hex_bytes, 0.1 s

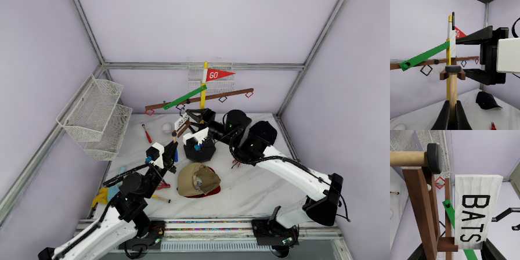R -17 446 424, -85 1 52, 3 -100 7, 57. L -72 502 343, 49 -28 83, 86 0 -51, 8. Camera 885, 1 77 64, 100 -1 0

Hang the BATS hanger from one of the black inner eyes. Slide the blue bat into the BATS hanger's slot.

8008008008008008007E27ED802819800800800FFF
